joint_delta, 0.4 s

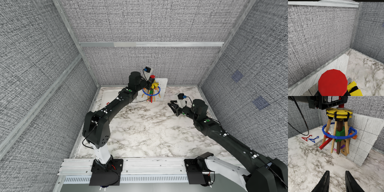R joints 19 65 40 8 -23 -6, 332 -117 252, 71 66 -27, 68 -73 0, 27. L joints -27 106 91 4 19 2, 488 2 334, 69 -70 -17, -71 -71 2, 18. Camera -57 67 796, 64 0 -77, 0 -100 0

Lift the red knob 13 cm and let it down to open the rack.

R500500500500500500499 L500482516516505498498
